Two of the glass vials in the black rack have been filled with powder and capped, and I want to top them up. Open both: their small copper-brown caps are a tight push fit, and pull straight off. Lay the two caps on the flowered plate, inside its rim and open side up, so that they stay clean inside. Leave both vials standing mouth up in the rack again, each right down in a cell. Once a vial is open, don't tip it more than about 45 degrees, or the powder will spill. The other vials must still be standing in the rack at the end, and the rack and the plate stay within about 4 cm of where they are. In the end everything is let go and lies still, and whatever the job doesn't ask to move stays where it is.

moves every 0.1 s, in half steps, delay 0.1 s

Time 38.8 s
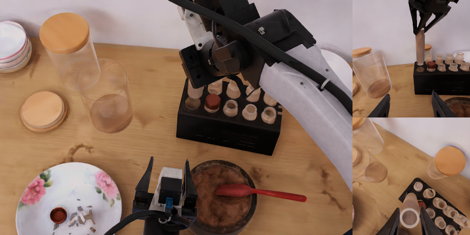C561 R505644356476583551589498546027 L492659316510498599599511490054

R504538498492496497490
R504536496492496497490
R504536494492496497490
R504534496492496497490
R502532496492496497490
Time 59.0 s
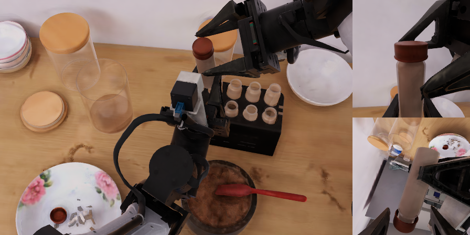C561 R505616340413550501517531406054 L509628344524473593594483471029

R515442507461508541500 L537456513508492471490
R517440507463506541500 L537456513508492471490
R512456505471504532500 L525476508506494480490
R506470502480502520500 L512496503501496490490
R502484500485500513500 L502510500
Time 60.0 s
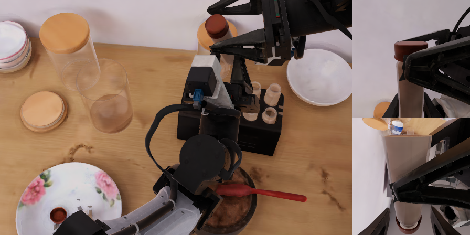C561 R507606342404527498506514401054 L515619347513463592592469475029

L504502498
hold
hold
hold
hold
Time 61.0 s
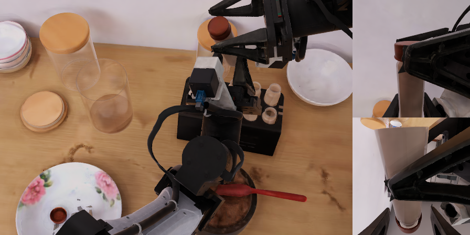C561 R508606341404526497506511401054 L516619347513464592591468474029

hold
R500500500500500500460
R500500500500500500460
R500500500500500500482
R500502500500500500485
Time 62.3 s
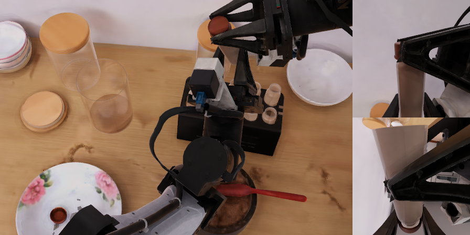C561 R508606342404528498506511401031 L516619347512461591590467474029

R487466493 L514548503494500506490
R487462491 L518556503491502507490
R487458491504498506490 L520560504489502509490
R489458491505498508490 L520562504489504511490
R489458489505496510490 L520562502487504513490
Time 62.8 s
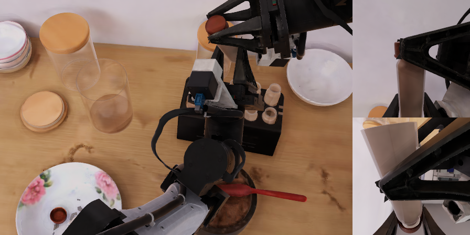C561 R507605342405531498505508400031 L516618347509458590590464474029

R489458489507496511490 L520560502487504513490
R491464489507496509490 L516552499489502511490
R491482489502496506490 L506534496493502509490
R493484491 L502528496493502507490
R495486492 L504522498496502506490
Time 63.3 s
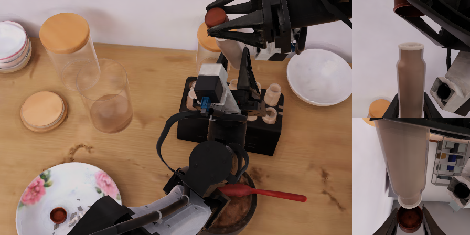C561 R506602342404527498505511401031 L518624348512461592591466474029

R496490494 L504512498
R496496496 L504506498
R498496496 L504506498
R498498496 L504502500
R498498496 L502502500
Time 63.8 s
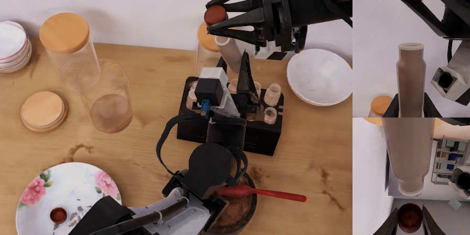C561 R506601342403526498505511401031 L518626348513463592591467474029

R498498496
R498498496
R500498496
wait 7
R495502508511502493490 L472514494494494502490
R489508517523504488490 L447528488490488503490
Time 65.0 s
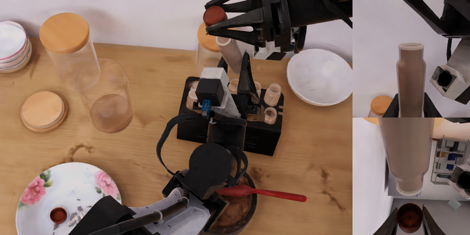C561 R506600341403526497506511401031 L519627347514464592591468474029

R486510521527504484490 L433524487490486501490
R486524527532506480490 L415490483494482496490
R485532533536506477490 L397466484498480494490
R487534531532506478490 L401456486501480492490
R485550533530504474490 L403450486501480492490
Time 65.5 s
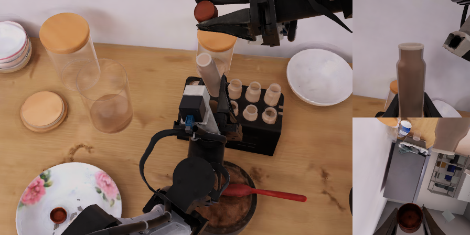C561 R502601344406533504506529404031 L509636344511475596595473482029

R483560537534504473490 L403448486498482494490
R485558535530504474490 L413446487501484492490
R481568531528502472490 L413432487505486492490
R480572530533500469490 L413432487502488496490
R484562525528500474490 L427440490504490496490
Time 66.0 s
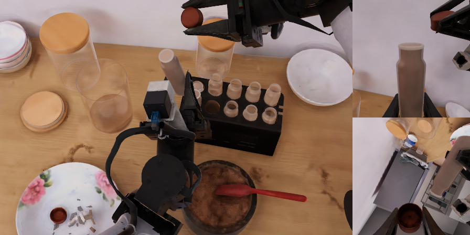C561 R498609348410543510512545412031 L494632342503481598597476492029

R480566522532498470490 L429428488506492494490
R478572520537496467490 L429430490502496500490
R483558517528498472490 L441438491504496498490
R479562510530496470490 L444424494510498497490
R475568508535494467490 L448432502506500500490
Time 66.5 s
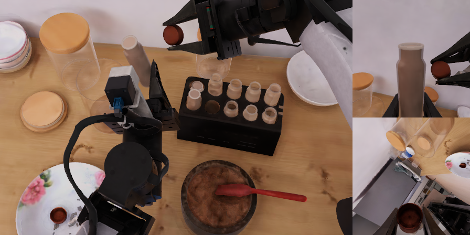C561 R492620349417554514524558422031 L482625341499484599598479497029

R464578499539490463490 L437424507506500502490
R460580495539486459490 L437400505512500501490
R464580493541486459490 L442388501516502501490
R466580493543486459490 L444390498516502503490
R471580490542486457490 L446398494514502505490
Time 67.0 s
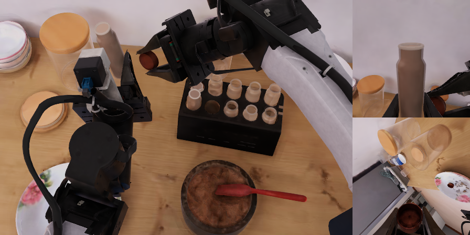C561 R482633346426565518544567440031 L472621344499491600599484499029

R473578490542486457490 L447402490514502505490
R475574490543484459490 L449404484516502503490
R477574488543484459490 L447404480516502503490
R481574486543484459490 L450408476516502503490
R481574486543484459490 L450408474516502505490
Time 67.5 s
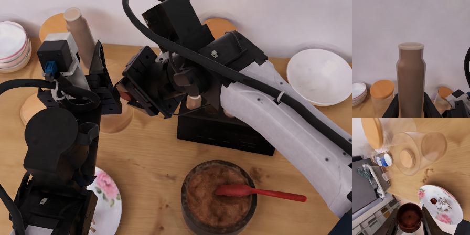C561 R472647339438574524565566464031 L462615343501493600599489498029

R485572485545484459490 L454410472516500505490
R485570483545482459490 L454412470516500505490
R489570481545482459490 L456416468516498505490
R489566481545482459490 L456418468516498505490
R492564479545482459490 L462424471514498505490
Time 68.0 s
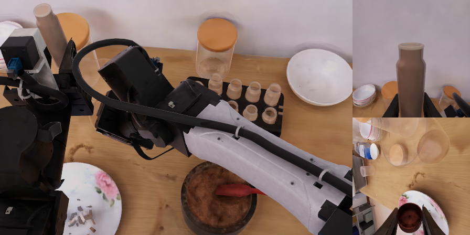C561 R464660331448579533582557492031 L454611340502495600600492498029

R490562477545482461490 L466430473514496505490
R490560475545484461490 L474438476514496505490
R485562465545482459490 L484444479514498505490
R477560456545480459490 L493456481512500503490
R483564463545482459490 L493464483510500505490
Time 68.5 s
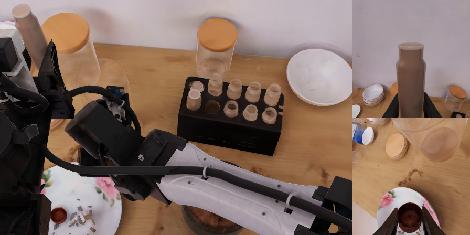C561 R458668321455577545589541519031 L448609338500495600600495500029

R492570471546486458490 L491472483508498505490
R496580472544486455490 L489478485506498504490
R498584472542486457490 L487484485504496504490
R504582476539488459490 L485488487
R507572485535492463490 L483490489504496502490
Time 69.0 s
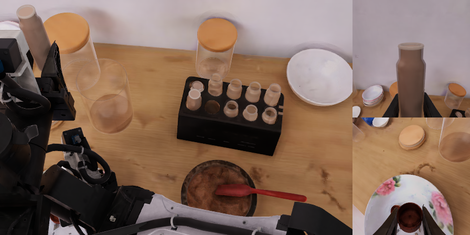C561 R450674310458570557589519542031 L449609337502496600600498498029

R514560499524498470490 L483486489
R517560507518504477490 L483482489506496500490
R521562514513506483490 L483480489506496500490
R519568512509506483490 L483480489506496500490
R519570508507506483490 L483480489506496500490
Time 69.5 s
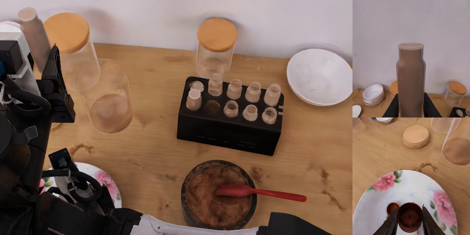C561 R449678308460567563587507548031 L449610337502497600600499498029

R518566505507504485490 L485480489506494500490
R518564505507504485490 L489482489506496500490
R518564505507504485490 L493486491
R518562505507506485490 L492494495
R520558506507506485490 L496498500
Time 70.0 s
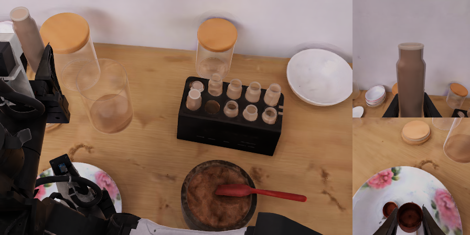C561 R449682307460567563587506549031 L447608336501495600600499499029

R519552508505506486490
R519548510505506486490
R519546510505506486490
R519546510505506486490
R519546510505506486490
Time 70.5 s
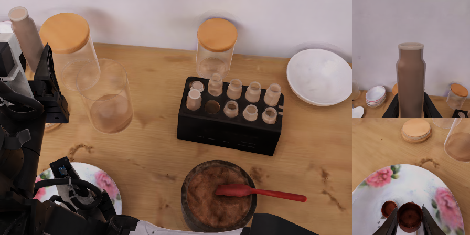C561 R449683307461567564587505549031 L447608336501494600600499499029

R517540507505506488490
R512522505505504492490
R504504504
hold
hold
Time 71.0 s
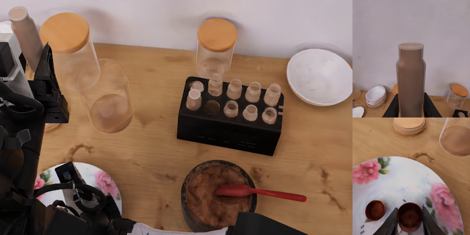C561 R452689308467567566589498546031 L447608336501494600600499499029

hold
hold
R494506500
R490512501
R488518503
R486514503
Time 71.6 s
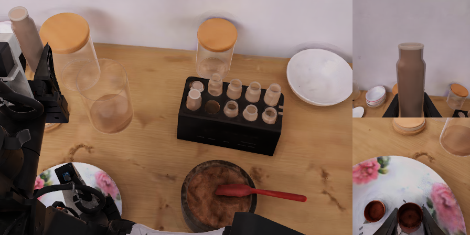C561 R451690308467567566589497546031 L447608336501494600600499499029

R486502503
R484498505
R482498505500500506490
R482502505
R484496505
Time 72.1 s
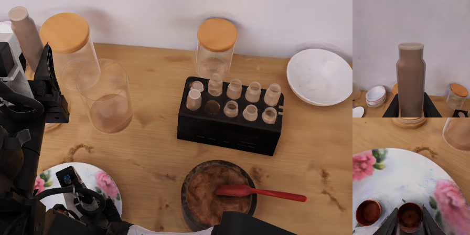C561 R451694308468568566588496546031 L447608336501494600600499499029

R484490505
R484490505
R484490505
R484490503
R484490503
R488490503
R492490501
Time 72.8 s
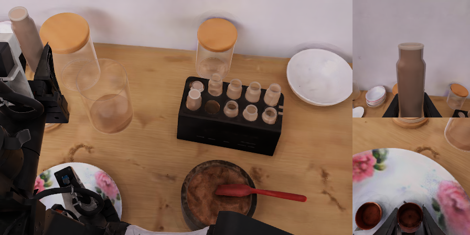C561 R450694309468568566589497546031 L447608336501494600600499499029

R494494500
R496496500
hold
hold
hold
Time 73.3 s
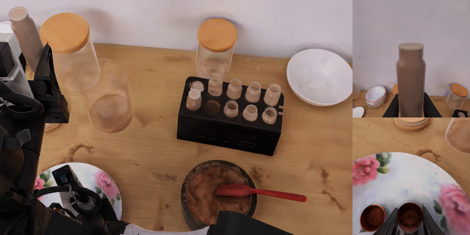C561 R449694309467567566588498547031 L447608336501494600600499499029

R500500500500500500517
R500498500500500500517
R502498500500500500512
hold
hold
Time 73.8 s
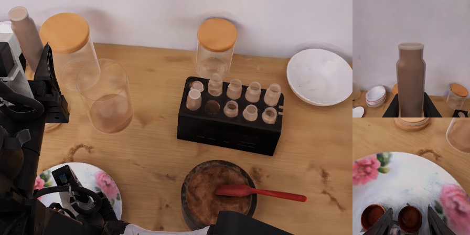C561 R449694309466567566588498547047 L447608336501494600600499499029

hold
R502470496500500502500
R503440492502500504500
R499418492503500508500
R504392494501502514500 L500504500
R512380499499504514500 L500506500498502500490
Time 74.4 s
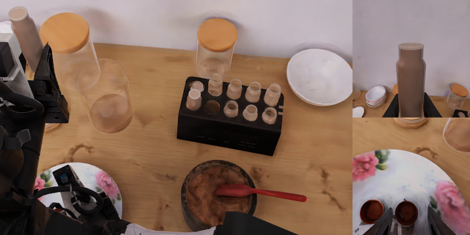C561 R451691308469569565588496547047 L447608336501494600600499499029

R533392513495510514508 L500516502496506502490
R546408528491516513508 L500524504494508502490
R561426541487520511500 L500532504494510504490
R547444540489516509500 L504528504494510504490
R545438534489516511500 L510532503496510504490
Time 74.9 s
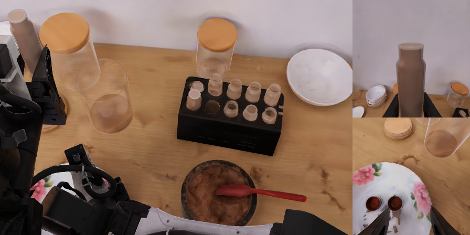C561 R460677310473573563591498541054 L446610336502495600600500498029

R550430528487516509500 L514534503496512504490
R556424533487518511500 L514542505494512504490
R555412537487520515500 L522550506494512504490
R558412533487520513500 L532556505494512504490
R554416530487518511500 L536560505494512504490
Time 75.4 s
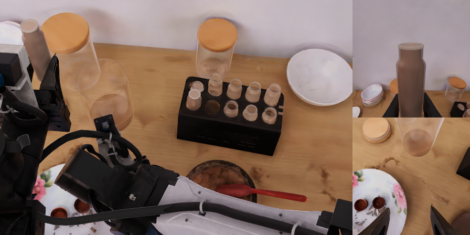C561 R472669315481580557595500531054 L448616337507497600600502493029

R552416528489518513500 L546564504494514504490
R554416526489518513500 L554564502494514506490
R558412527489520513500 L558568503494514506490
R537430519495514514500 L540548501496510504490
R535432517497514514500 L544552500496508504490
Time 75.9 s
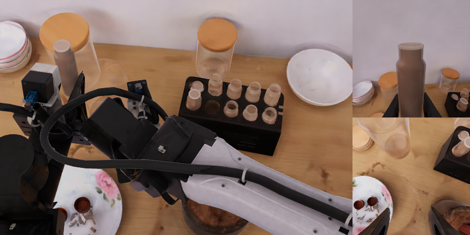C561 R483657321487586550598503520054 L456627338515499599599504485029

R543434513493516509500 L552554498498508504490
R551428520493518511500 L562566497496508504490
R548424524495520514500 L561574495494506506490
R549428516495518512500 L563570493494506506490
R545432514495518512500 L559566493496506506490
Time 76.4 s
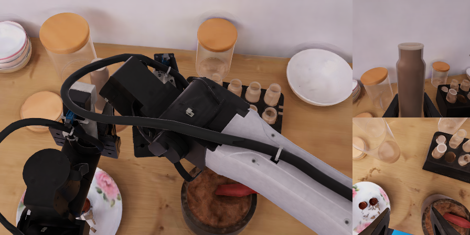C561 R492647324490589545599506509054 L467637337522498598597506479029

R543440513495518512500 L561564491496504506490
R543444513495518512500 L563566489496504506490
R539452511495518510500 L563562489496504506490
R535462511495518508500 L565558487496504506490
R531470513493518507500 L569552485498504506490
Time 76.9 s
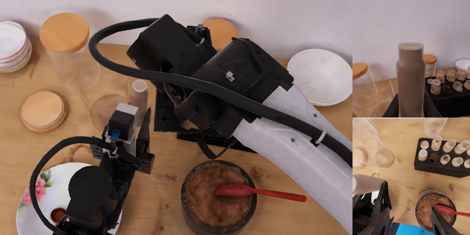C561 R500636326491590543599510499054 L481648335528499596596508473029

R529480512492516505500 L567548485497504508490
R523492516492518505500 L569540485499504508490
R517504515490518503500 L570530484501502508490
R513508515490518503500 L569520485502502506490
R511508513492514501500 L547510494
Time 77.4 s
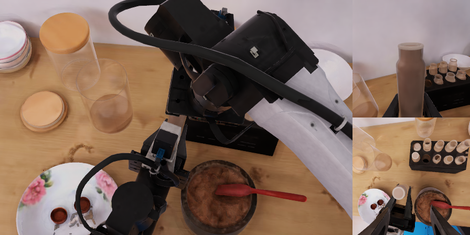C561 R504632327492591540598513488054 L497656331533499594594512467029

R507522515492514501500 L528496502
R505532514490516501500 L517486507506498498490
R503538516490516501500 L518484505506500498490
R503540514492514499500 L516488505
R503538510494510500500 L516488505
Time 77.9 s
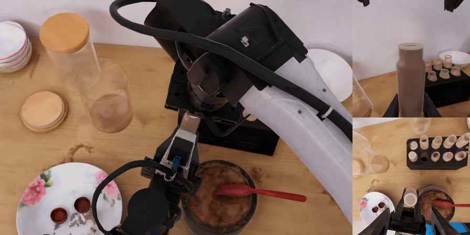C561 R504634329494593537597514481054 L500658330533500594594514468029

R508540505494506498500 L516488505
R508538501494504498500 L516488505
R510532501494504498500 L516486505
R510526499 L510488505
R510522499 L506494502
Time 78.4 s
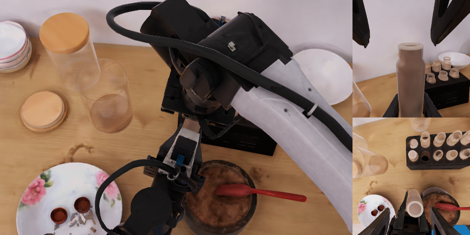C561 R503640330495594535597513479054 L502657331533499594593514467029

R512518499
R512510497
R512506499
R512506497
R512504497
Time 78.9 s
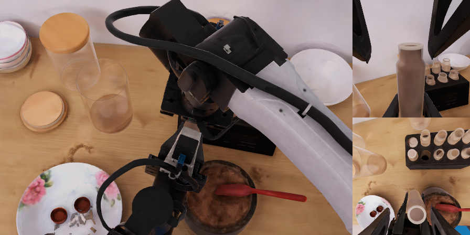C561 R503642331495594534597512479054 L502657331533498594593514467029

R512504499
R512498499
R508494499
R504494498
R502494498
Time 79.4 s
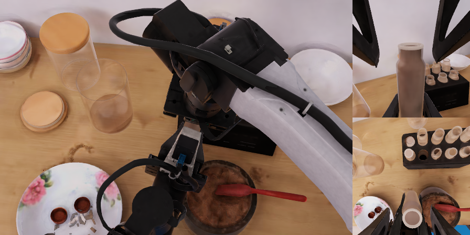C561 R504643330496594533597512477054 L502657331533498594593514467029

R502496498
hold
hold
hold
R500500500500500500460
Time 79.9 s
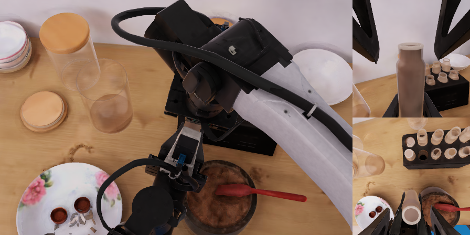C561 R504642330496594534597512477054 L502657331533498594593514467029

R500500500500500500460
R500500500500500500478
R498500500500500500488
R498500500500500500488
R498500500500500500488
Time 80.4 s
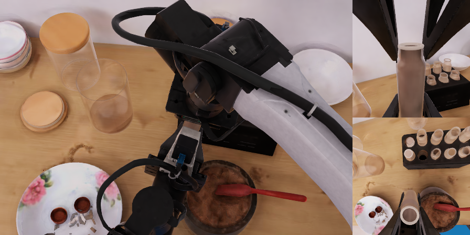C561 R504642330496594534597512477023 L502657331532498595594514468029

L500502500500500500526
L500500500500500500526
L500500500500500500517
hold
hold
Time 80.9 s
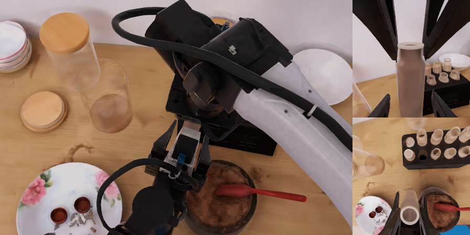C561 R504642330496594534596512477023 L502657331532498595594514468054

hold
L490500471
L481500442
L475500436
R505498512504488498490 L465482431
R510498523508474497490 L458476426
R514498525508470495490 L457478430
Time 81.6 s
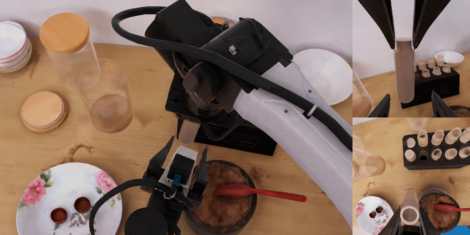C561 R504642331495593535597514479023 L500656321535499594593514466054

R522500522507466491490 L455474432
R522496522509462491490 L451478432
R522496522509460491490 L449470430
R524494524511454489490 L463478455
R524496528513448487490 L476496476
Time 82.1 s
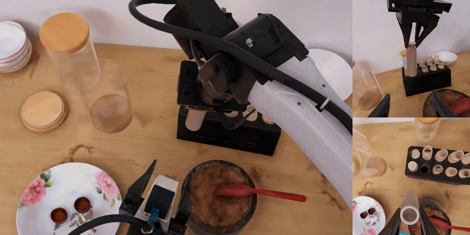C561 R507642338491591539599511498023 L493648308535497594593514466054

R526498530515444487490 L485520491496496504500
R528498530515442485490 L487524493496498504500
R528498528515440485490 L489518491
R524498528515440485490 L489518491
R522502526515440487490 L490510495
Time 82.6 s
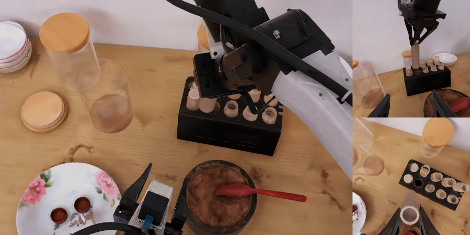C561 R512642346484588545596504527023 L492648306534498594593514466054

R518506526515440487490 L492502497
R513520517509452491490 L494500500
R507530511502466494490 L496500500
R502532502498476496490
R502532502496484498490
